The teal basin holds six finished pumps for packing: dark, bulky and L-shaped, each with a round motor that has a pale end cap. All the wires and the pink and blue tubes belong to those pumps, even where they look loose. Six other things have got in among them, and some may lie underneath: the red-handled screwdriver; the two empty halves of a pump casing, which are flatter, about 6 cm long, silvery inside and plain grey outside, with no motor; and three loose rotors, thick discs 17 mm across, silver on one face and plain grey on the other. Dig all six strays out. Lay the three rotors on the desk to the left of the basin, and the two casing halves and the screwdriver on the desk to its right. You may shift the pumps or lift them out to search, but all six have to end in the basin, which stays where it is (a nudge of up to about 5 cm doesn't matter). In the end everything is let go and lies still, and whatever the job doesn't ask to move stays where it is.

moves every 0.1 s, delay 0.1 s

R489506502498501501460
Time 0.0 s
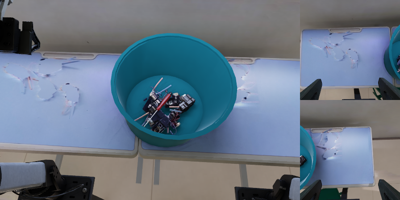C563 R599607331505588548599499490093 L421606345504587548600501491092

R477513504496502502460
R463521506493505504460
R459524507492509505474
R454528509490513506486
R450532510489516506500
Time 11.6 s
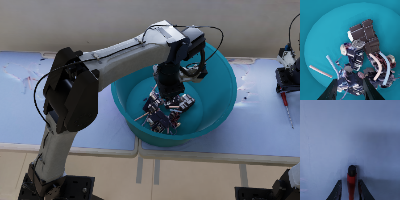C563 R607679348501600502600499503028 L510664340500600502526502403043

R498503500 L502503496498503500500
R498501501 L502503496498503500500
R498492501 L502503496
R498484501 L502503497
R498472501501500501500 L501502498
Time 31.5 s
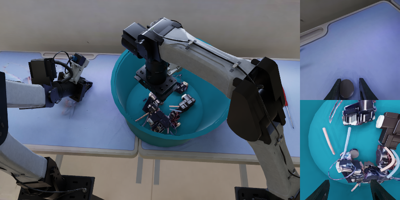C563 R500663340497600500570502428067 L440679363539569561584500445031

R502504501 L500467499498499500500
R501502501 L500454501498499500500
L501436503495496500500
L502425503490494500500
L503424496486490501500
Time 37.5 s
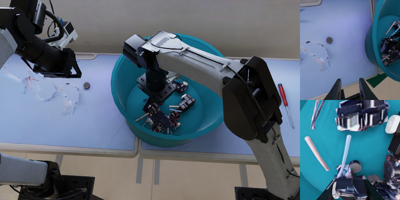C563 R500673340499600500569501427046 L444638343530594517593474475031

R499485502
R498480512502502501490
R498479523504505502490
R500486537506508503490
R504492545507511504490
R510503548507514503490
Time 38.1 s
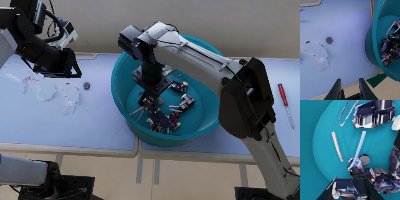C563 R496668345496600503568505427046 L444638343530594517593474475031

R513510546507515503490
R510516533506513502490
R507519521505511501490
R509519511503508499490
R511520505500506498490
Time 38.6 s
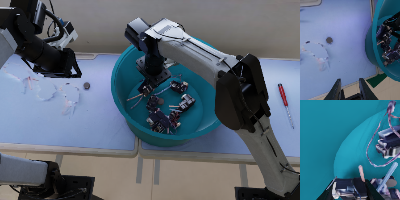C563 R497674357492599511557513419046 L444638343530594517593474475031

R511511505500505498490
R510506505501504498490
R510504505501504498490
R510503505501503498490
R510503505501503498514
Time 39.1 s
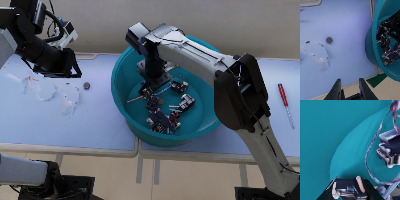C563 R497677357493599511556513418046 L444638343530594517593474475031

R510503505501503498514
R510503505501503499512
R507498505
R504496504
R504497504
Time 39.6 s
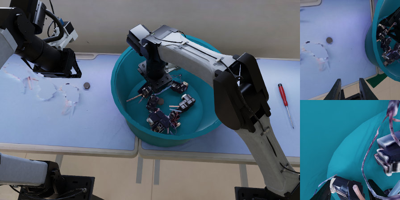C563 R498678358495599511555512417059 L444638343530594517593474475031

R504485503
R503473502
R499460497502489500510
R491448495504478501510
R487448487503465501505
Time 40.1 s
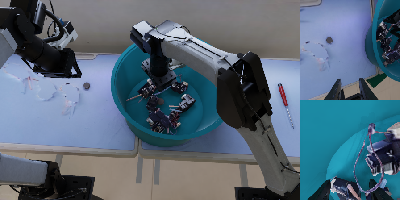C563 R503675357498600508556508417066 L444638343530594517593474475031

R486448481503457501500
R485455474501453501500
R482461467499450500500
R479468464497448501500
R479474463496448502500
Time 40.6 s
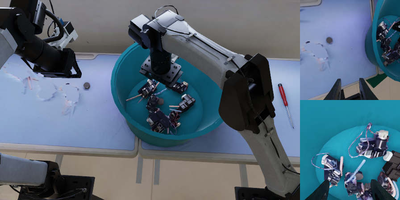C563 R504666350503600503587499450068 L444638343530594517593474475031

R481476462495448503500
R483477459495448504500
R486482455493448504500
R487487452491449504500
R487496456491452504500
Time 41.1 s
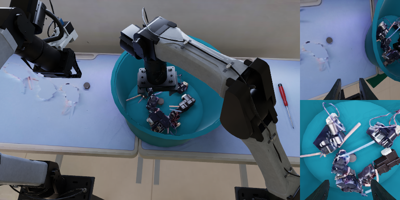C563 R502663338506600497600494506068 L444638343530594517593474475031

R488503460490455505500
R488506470493467505500
R487507479496479507500
R487498485498487507500
R487490486498491506500
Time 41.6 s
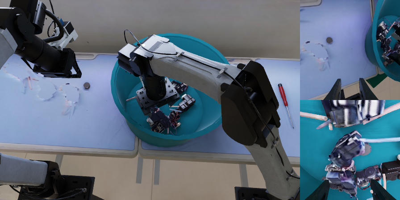C563 R503671329510599490590495543068 L444638343530594517593474475031

R485485488499493507500
R485485488499494507500
R486485488499495507500
R485485489499495507500
R488487491499496506500
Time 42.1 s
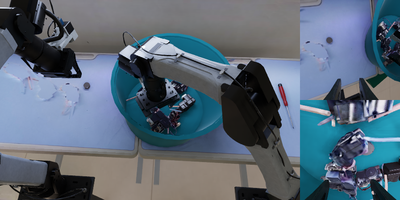C563 R502670327509599490588496547068 L444638343530594517593474475031

R492492494499497504500
R496497498
R498498500
R498499501
R499499501
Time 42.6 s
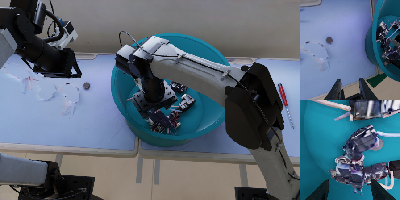C563 R500668325505599489587501549068 L444638343530594517593474475031

R499499501
R499499501
R499499501
R499499501
R499499501
R499499501
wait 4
R502506499
R503511498
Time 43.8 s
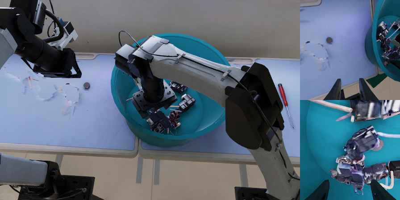C563 R499668325505599490587501550068 L444638343530594517593474475031

R505513497
R508515494498501497500
R507514494498501497500
R507514494498501497500
R507513494498501497500
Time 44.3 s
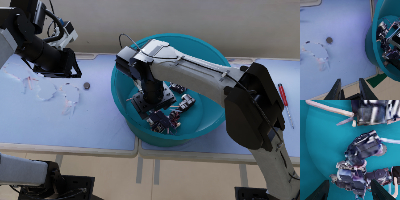C563 R499670326503600491587502550068 L444638343530594517593474475031

R506514495498501497500
R506515496498501498500
R506515495498501497500
R507513494498501497500
R507511495498501497500
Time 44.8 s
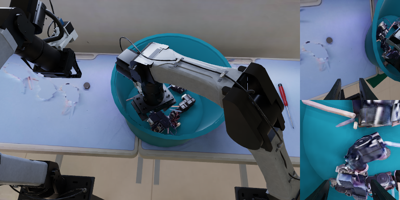C563 R498673326502600492587502550068 L444638343530594517593474475031

R507510495498501497500
R507509495498501497500
R507509495498501497500
R506507496498501497500
R503504498
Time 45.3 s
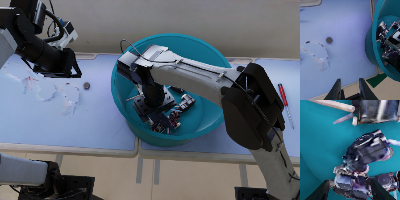C563 R499674325504599490587501550068 L444638343530594517593474475031

R502503499
R502503499
R502503499
R502503499
R502503500
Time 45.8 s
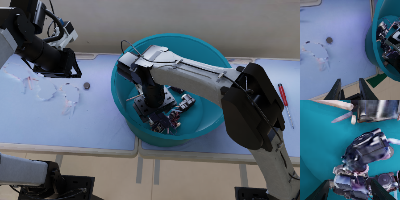C563 R500674325504599490587501549068 L444638343530594517593474475031

R501503500
R501503500
R501503500
R501503500
R501502500
R501502500500500499460
R501502500500500499460
R501502500500500499460
R501502500500500499460
R501502500500500499460
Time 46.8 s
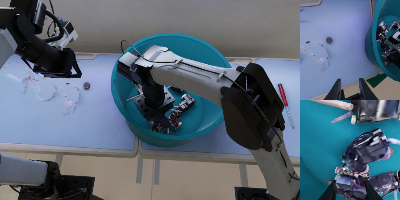C563 R500674325504599490587501549044 L444638343530594517593474475031

R501502500500500499460
R500495500500501500490
R500488501
R495481504501514501490
R487474511503526505490
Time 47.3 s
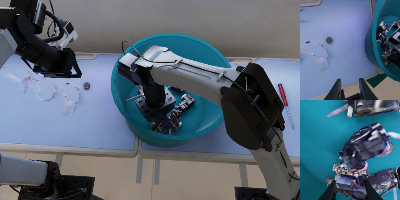C563 R501674324507599488588500548044 L444638343530594517593474475031

R478475518504538507490
R476480520503544508490
R475487520500547508490
R476492519498549508490
R476493521497550509490
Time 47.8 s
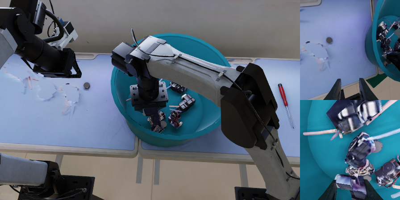C563 R494669329499600492600502506044 L444638343530594517593474475031

R477491523497551509490
R477494524496551510490
R476499524496551511490
R482506518494548510490
R488511513493544509490
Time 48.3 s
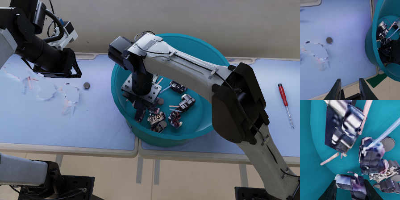C563 R486672335487599494586508449044 L444638343530594517593474475031

R496512507493532507490
R501511503494522504490
R500500504497513504490
R501497505498507503490
R501497504499505503490
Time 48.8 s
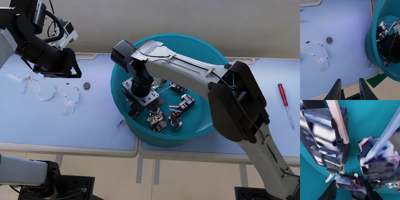C563 R484677337481598494566508425044 L444638343530594517593474475031

R501497504499504503490
R501497504499503503519
R501497504499503503519
R501496504500503502517
R500493504
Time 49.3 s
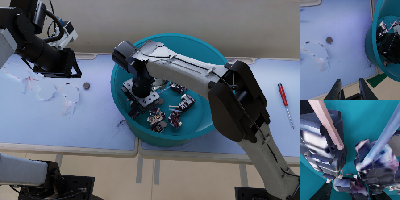C563 R484678337481598493563507423061 L444638343530594517593474475031

R498492503
R498493502
R498480502
R499468501
R500459501503488501516
R500456502505476501516
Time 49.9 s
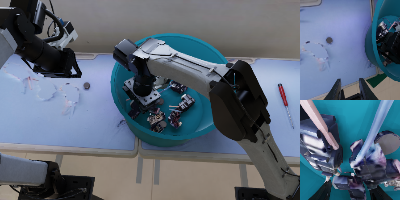C563 R485676337482598491563504422066 L444638343530594517593474475031

R502462501507464501508
R505472499508456500500
R510487495507451498500
R513494494506449497500
R515498493506448496500
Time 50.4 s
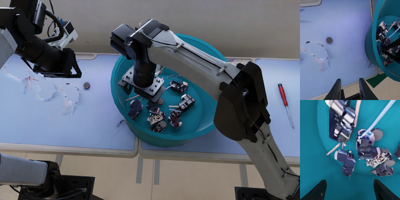C563 R488663334486598488588507454077 L444638343530594517593474475031

R515498493505447497500
R516501491504446498500
R518503489503446497500
R518507487501446497500
R516507488500447498500
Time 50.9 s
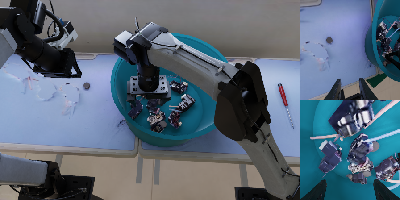C563 R495666331497599484599504511077 L444638343530594517593474475031

R511508489498461497500
R507510490498474496500
R503507492499484497500
R502506493499489496500
R501505493499492496500
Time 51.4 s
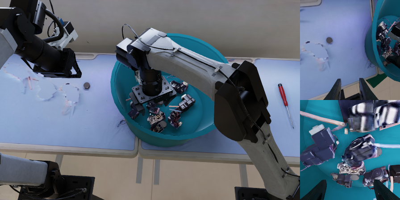C563 R498669329504598482590504543077 L444638343530594517593474475031

R500505494500493497500
R499505495500494497500
R499505495500494497500
R499505495500495498500
R500505497500497498500
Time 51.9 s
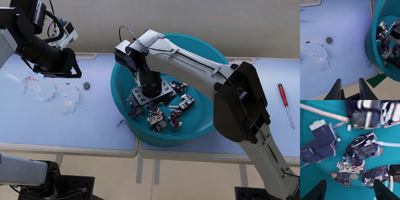C563 R498669327506598482588503547077 L444638343530594517593474475031

R501504499
R502504500
R501503500
hold
hold
